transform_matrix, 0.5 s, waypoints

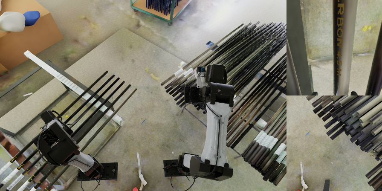R 274 -274 322, 48 -1 -87, -1 -100 1, 95. L 228 448 12, 20 20 -96, 61 74 28, 37. Camera -100 -19 978, 50 -1 -86, -4 -100 -1
right matrix: 0.875 -0.008 0.484 0.274 -0.004 -1.000 -0.009 -0.274 0.484 0.006 -0.875 0.322; gripper: 0.095
left matrix: -0.770 0.607 0.196 0.228 0.637 0.744 0.202 0.448 -0.023 0.281 -0.960 0.012; gripper: 0.037

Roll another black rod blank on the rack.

left matrix: -0.776 0.590 0.221 0.233 0.630 0.730 0.263 0.457 -0.006 0.344 -0.939 -0.011; gripper: 0.010
